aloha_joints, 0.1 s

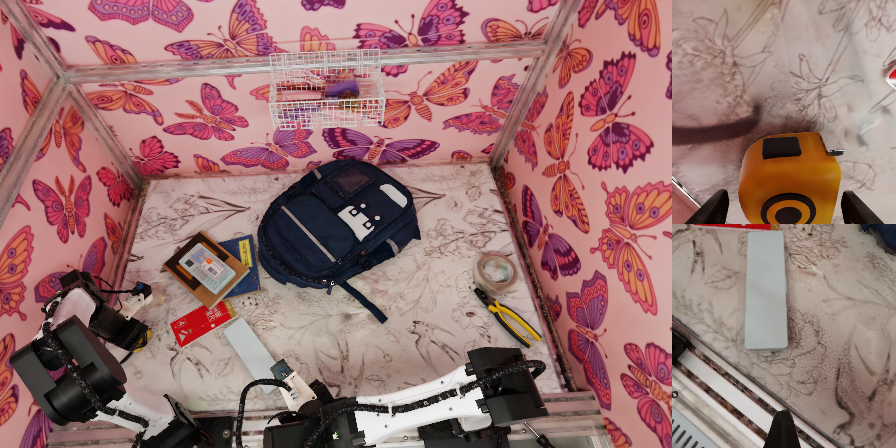R joints 98 90 63 -42 35 56, 50 49 132, 52 37 -77, 57 -82 -1, 0. L joints 37 95 57 -51 0 61, 223 468 34, 0 0 -100, -42 -91 0, 69. Camera -96 -45 983, 54 -1 -84, -5 -100 -3
[0.640, 1.666, 0.999, -0.892, -0.003, 1.069, 0.75, 1.702, 1.568, 1.105, -0.735, 0.606, 0.977, 0.00]

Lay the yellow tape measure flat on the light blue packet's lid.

[0.634, 1.706, 0.981, -0.838, -0.004, 1.064, 0.75, 1.702, 1.568, 1.105, -0.733, 0.606, 0.977, 0.00]
